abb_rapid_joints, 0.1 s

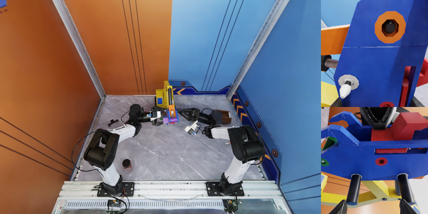R joints 12 104 46 79 -62 -97, 362 -77 252, 25 96 16, -47 -3 88, 64. L joints -20 99 53 51 65 26, 337 17 252, 9 -100 2, -86 -9 -51, 71. Camera -128 55 874, 65 0 -76, 0 -100 0
T_ROB_R: MoveAbsJ [11.8,103.6,45.5,79.3,-62.1,-97.1], vmax, fine, tool0;
T_ROB_R: g_MoveTo 64.0;
T_ROB_L: MoveAbsJ [-20.4,98.7,52.5,51.0,64.8,26.0], vmax, fine, tool0;
T_ROB_L: g_MoveTo 70.7;

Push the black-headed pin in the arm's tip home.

T_ROB_R: MoveAbsJ [12.3,103.3,46.0,80.2,-63.8,-97.1], vmax, fine, tool0;
T_ROB_R: g_MoveTo 64.2;
T_ROB_L: g_MoveTo 29.3;
